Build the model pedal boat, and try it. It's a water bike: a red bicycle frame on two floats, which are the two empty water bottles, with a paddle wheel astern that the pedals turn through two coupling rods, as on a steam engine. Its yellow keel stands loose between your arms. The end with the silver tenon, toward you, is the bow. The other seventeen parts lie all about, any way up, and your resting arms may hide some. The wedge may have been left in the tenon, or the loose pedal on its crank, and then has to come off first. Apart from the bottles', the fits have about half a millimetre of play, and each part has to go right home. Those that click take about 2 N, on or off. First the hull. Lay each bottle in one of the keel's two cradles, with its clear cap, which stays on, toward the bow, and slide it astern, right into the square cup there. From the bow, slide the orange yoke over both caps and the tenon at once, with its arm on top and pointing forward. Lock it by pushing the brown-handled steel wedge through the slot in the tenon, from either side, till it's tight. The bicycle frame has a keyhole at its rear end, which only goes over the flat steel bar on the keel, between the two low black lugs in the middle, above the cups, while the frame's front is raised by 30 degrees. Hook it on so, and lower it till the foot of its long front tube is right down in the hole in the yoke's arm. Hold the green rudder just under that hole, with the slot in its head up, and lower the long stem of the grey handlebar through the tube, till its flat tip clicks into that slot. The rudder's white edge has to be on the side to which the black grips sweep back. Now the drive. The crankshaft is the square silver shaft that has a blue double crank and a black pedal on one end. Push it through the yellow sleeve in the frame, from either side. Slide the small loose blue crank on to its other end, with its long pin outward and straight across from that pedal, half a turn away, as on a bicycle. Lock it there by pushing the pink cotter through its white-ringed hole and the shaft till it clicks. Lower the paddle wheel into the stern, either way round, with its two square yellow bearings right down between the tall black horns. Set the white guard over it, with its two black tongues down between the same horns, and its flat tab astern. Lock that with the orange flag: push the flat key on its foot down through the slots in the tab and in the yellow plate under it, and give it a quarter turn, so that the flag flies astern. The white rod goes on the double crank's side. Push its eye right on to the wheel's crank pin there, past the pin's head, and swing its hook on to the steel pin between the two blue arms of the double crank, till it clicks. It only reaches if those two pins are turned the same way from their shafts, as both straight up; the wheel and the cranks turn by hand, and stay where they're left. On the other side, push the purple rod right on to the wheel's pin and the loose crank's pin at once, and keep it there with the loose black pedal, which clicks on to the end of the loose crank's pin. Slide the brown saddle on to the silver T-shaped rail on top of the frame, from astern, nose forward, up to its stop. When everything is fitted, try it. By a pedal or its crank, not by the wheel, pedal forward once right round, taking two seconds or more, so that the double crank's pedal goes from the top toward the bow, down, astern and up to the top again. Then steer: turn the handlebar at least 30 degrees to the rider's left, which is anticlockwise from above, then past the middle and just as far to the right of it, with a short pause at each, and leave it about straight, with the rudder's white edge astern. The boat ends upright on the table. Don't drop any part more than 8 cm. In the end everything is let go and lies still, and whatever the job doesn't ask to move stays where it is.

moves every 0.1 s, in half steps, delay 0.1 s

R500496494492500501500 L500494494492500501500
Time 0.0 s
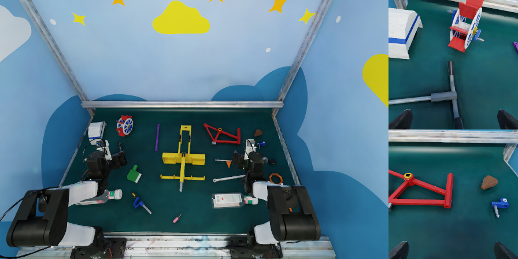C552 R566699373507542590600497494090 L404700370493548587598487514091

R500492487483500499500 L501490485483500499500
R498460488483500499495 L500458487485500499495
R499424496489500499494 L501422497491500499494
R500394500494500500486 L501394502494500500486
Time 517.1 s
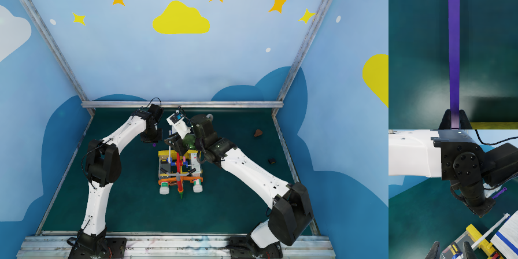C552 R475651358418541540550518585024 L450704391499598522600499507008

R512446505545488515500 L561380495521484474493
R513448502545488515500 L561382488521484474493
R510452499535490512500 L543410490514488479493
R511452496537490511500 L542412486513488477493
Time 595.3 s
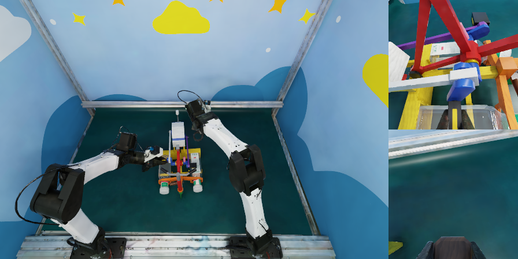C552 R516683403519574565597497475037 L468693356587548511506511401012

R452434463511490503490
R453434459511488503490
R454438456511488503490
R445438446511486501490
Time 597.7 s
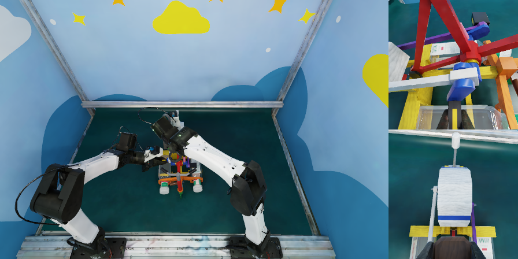C552 R483669373495572570600498509037 L468693356587548511506511401012

R508474487507504502490
R508474487507502502490
R508474487505502503490
R506476487
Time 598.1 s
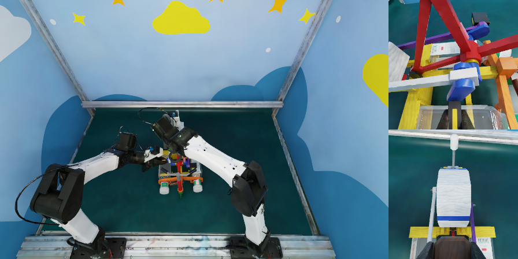C552 R483669373495571571600499508037 L468693356587548511506511401012

R505482488
R501494489
R502504499
R503514510
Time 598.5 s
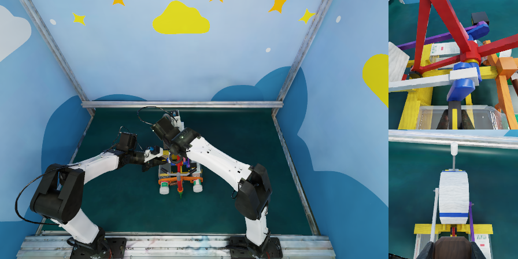C552 R483664371494569572600500509037 L468693356587548511506511401012

R503514510
R501512510
R498512507
R498512507
R498512507
R498510507
R497508505
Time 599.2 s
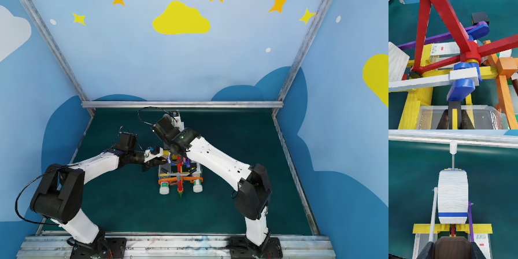C552 R484665371494570572600500508037 L468693356587548511506511401012

R497502503
R496498501
R498496501
hold
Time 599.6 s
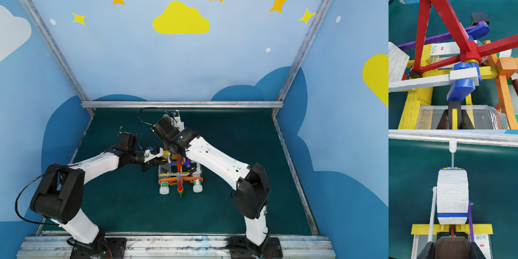C552 R483666371495570571600499508037 L468693356587548511506511401012

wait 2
R498500494
R499500490
R499500485
R503498482
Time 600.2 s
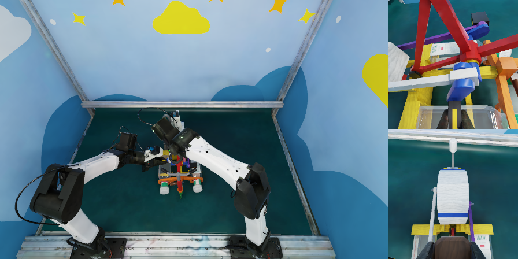C552 R483666371495570571600499508037 L468693356587548511506511401012

R503496484
R505496484
R503496484
R503496484
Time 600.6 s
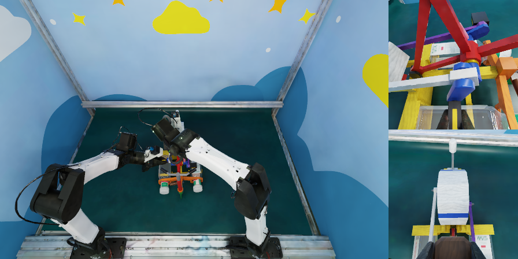C552 R483666371495569572600500507037 L468693356587548511506511401012

R503496484
R503496484
R503496484
R504496486
R504496492
R503496497
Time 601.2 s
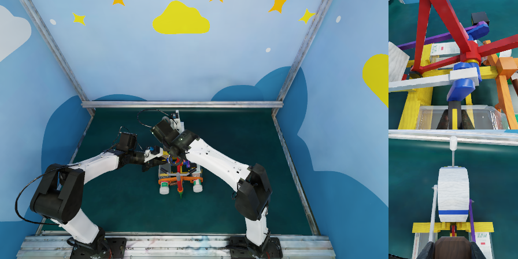C552 R483667370495570572600500508037 L468693356587548511506511401012

R502496499
R502496499
R501496502
R499496503
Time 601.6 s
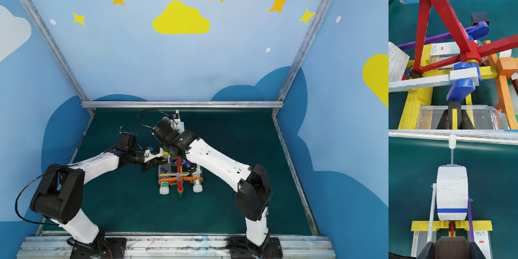C552 R484667369495570571600499508037 L468693356587548511506511401012

R499496503
R499496503
R499496503
R499496503
R499496503
R499494503
R499492503
R499492503
R499492503
R499492503
R497492503
R496492501
R496492501
R499492503
R499494503
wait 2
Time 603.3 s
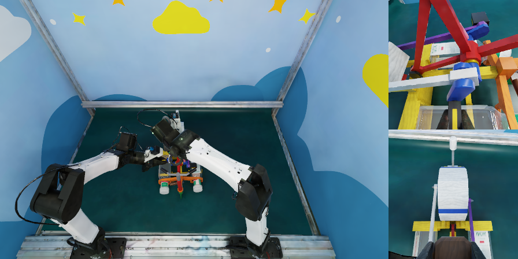C552 R483666369495570571600500508037 L468693356587548511506511401012

hold
hold
R503502501
R503502501
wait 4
R501504497
R503504495
R503504497
R503506497
R503508497
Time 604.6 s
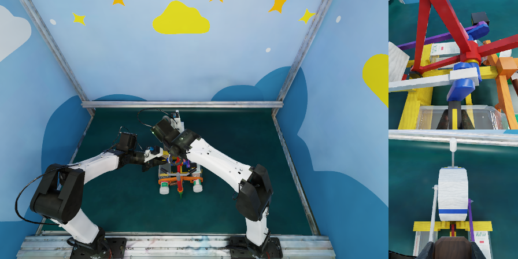C552 R484665369494569572600500508037 L468693356587548511506511401012

R501510497
R501512497
R502510499
R502506499
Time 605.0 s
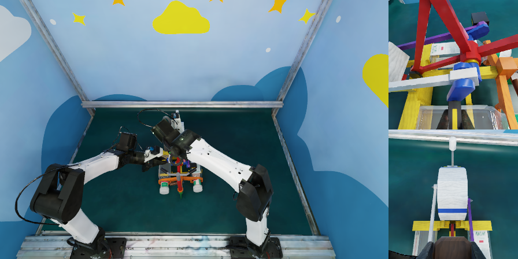C552 R484666369495570571600499508037 L468693356587548511506511401012

hold
hold
hold
hold
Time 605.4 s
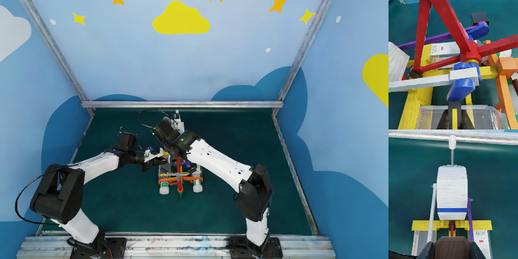C552 R484666369495570571600500508037 L468693356587548511506511401012

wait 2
R499502496
R500502494
R500500494
R501498496
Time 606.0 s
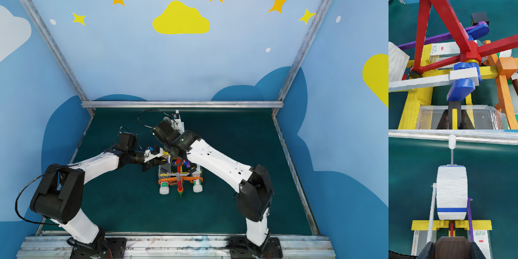C552 R484666369495570571600499508037 L468693356587548511506511401012

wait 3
R498498494
R498498492
R498498492
R498498492
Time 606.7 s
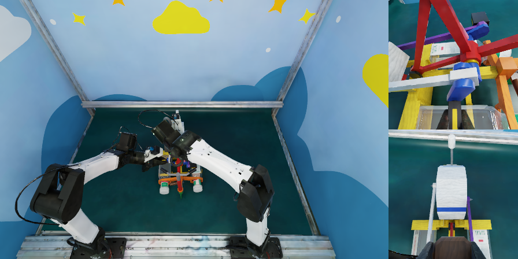C552 R484666368495570571600500508037 L468693356587548511506511401012

R498498492
R498498492
R498498492
R498498492
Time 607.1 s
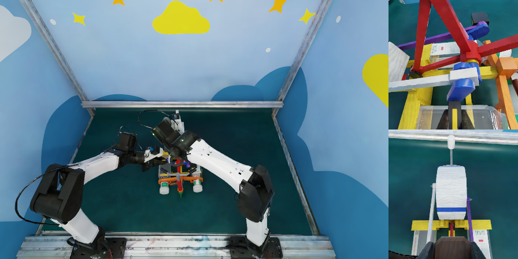C552 R484666368495569572600500507037 L468693356587548511506511401012

R498500494
R498500494
R498500494
R498500494
R498500494
R500500494
R501500496
R499502496
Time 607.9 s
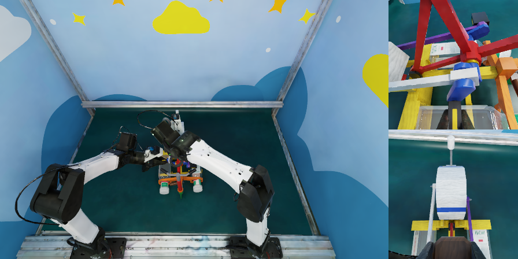C552 R484666368495569572600499507037 L468693356587548511506511401012

R504500505
R504500513
R505500515
R504500513
R502500512
R501500510
R501500510
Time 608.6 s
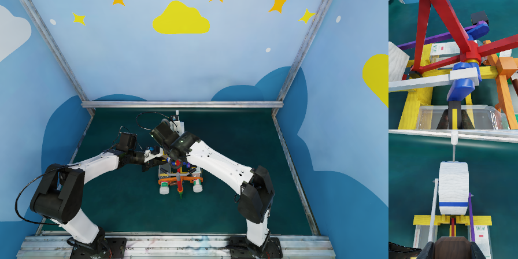C552 R484666366494571571600499509037 L468693356587548511506511401012

R499500509
R500500506
R499500504
hold
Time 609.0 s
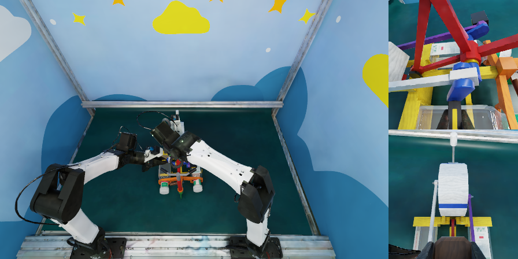C552 R484666367494570571600500508037 L468693356587548511506511401012

hold
hold
R501500496502502499490
R503500489
R503498489502504499490
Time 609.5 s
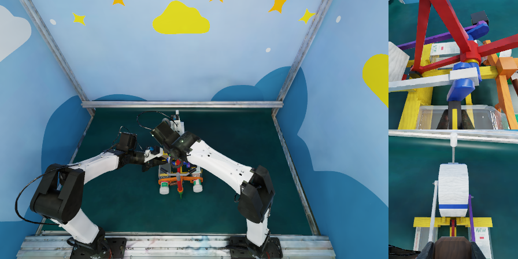C552 R484666367494570571600500508037 L468693356587548511506511401012

R506500481
R507500475
R505502471
R505502471497498497490
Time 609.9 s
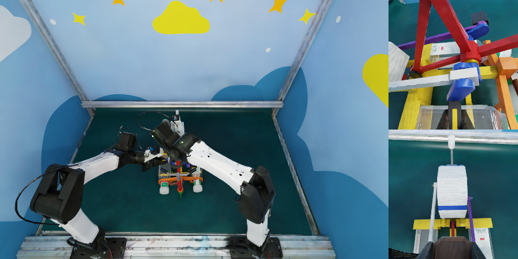C552 R484666367495569573600501506037 L468693356587548511506511401012

R506502473
R504502473
R502502474
R503502478
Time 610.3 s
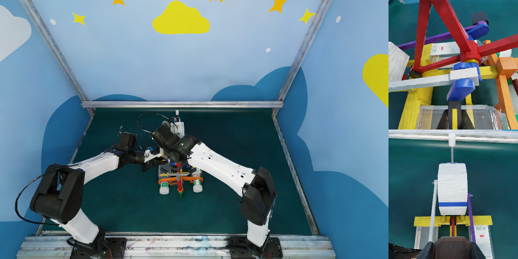C552 R484666365494569573600501507037 L468693356587548511506511401012

R504502480
R504502480
R504502480
R505502482
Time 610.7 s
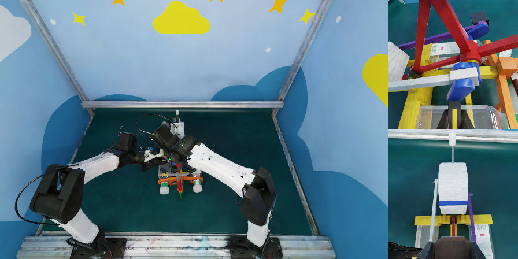C552 R484666364494568573600501507037 L468693356587548511506511401012

R505502488
R504502494
R504502499
hold
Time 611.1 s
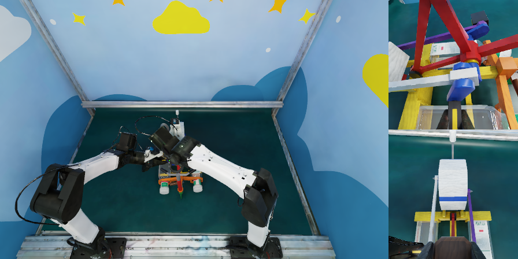C552 R484666362495569572600500507037 L468693356587548511506511401012

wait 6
R501502502
R503502501500500500517
R503502501499500498517
R505500496499502498512
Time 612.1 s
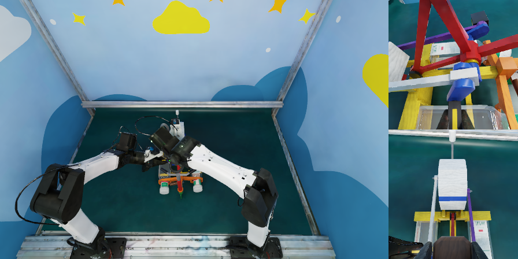C552 R484666362495569572600500507047 L468693356587548511506511401012

R503496495
R503490489500502500500
R503482484
R501472477
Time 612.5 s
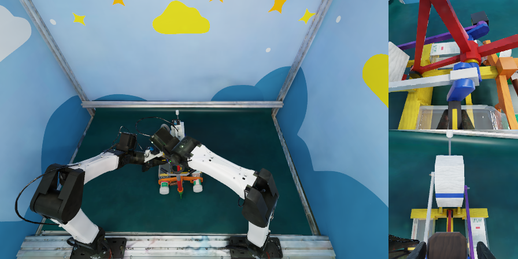C552 R486667361497571571600498507053 L468693356587548511506511401012

R498464473
R493454471
R489444472506500506500
R490452482507502508500
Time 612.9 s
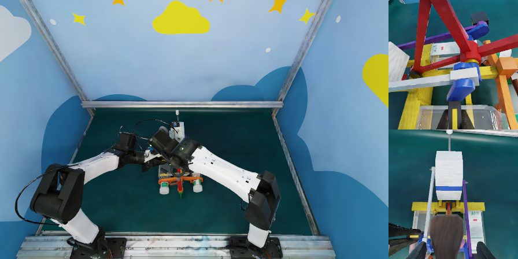C552 R486663356497571570600497508053 L468693356587548511506511401012

R496466493506502506500
R496478501504502505500
R493482504504502505500
R491482505504502505500
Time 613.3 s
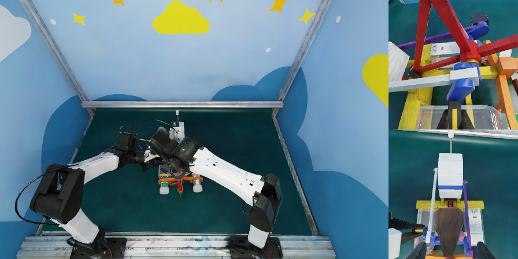C552 R486661354496571570600498508053 L468693356587548511506511401012

R492482507506502504500
R492486507506502504500
R493496504
R492500502
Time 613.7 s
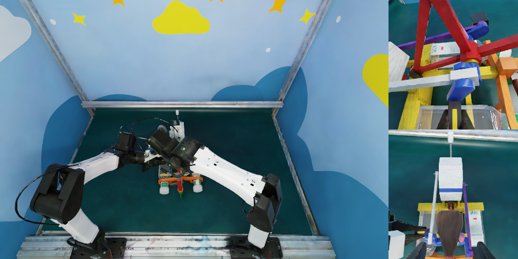C552 R486658354496570572600499507053 L468693356587548511506511401012

R492500502
R494500502
R495502504
R497504503
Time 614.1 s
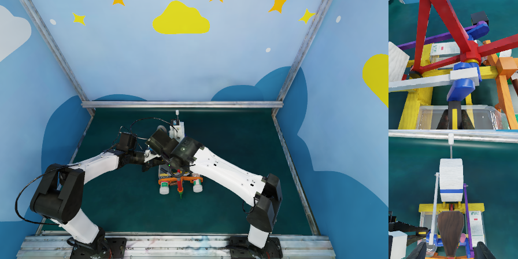C552 R485658354495569572600500507053 L468693356587548511506511401012

R496504501
R498504501
R498506501
R498506501
R500506500
R500504500
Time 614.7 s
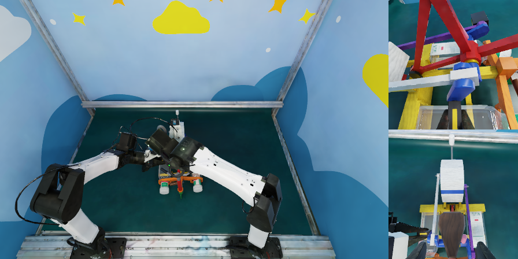C552 R485658355495569572600500507053 L468693356587548511506511401012

hold
hold
R492480488492486494500
R484460478486474488500
R479438461478460484500
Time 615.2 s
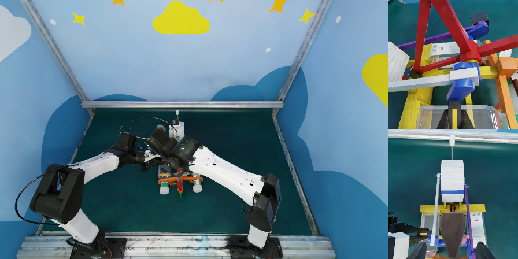C552 R484656355494569572600500508053 L468693356587548511506511401012

R482436445472450480500
R490452432472444478494
R496468423472442478494
R499492420472440478494
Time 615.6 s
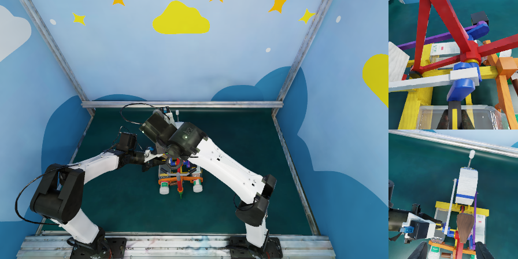C552 R479641351482572567596499527049 L468693356587548511506511401012

R494500422475440481500
R485516423478438484495
R479522423480436490500
R479532423484434495500
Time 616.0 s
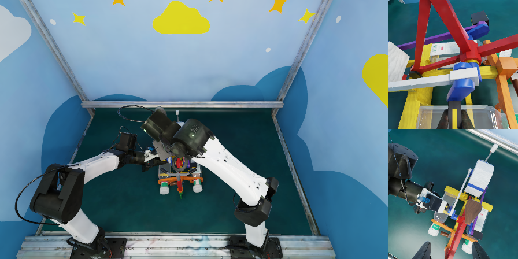C552 R477639342472579554586495551043 L468693356587548511506511401012

R483534421485434501500
R489530428489444506500
R488520439492454509500
R490518449494462508500
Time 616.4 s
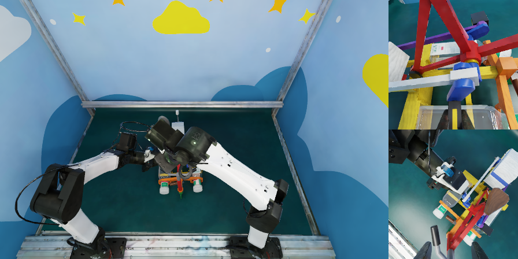C552 R477647333465585539570495572042 L468693356587548511506511401012

R490508463494472508500
R493510473494480508500
R495510478494486506500
R501514479495488504500
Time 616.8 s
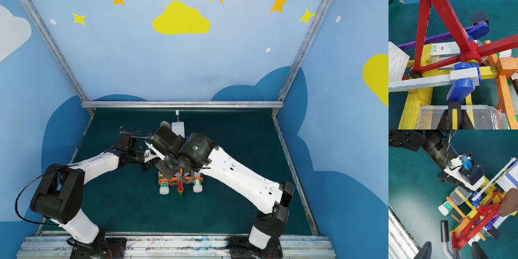C552 R476651329461585534562497579042 L468693356587548511506511401012

R502512480495490504500
R504510480495492504500
R504508480495492504500
R504508480493492504500
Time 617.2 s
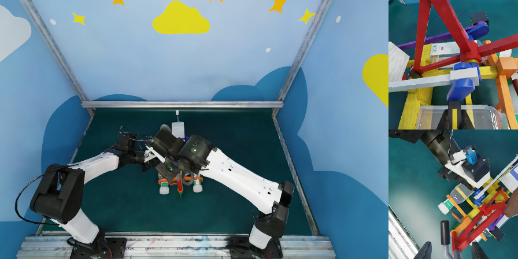C552 R476654329462586533561496579042 L468693356587548511506511401012

R504506480493492504500
R504500480496492506500
R504496480496492506500
R505494482496492506500
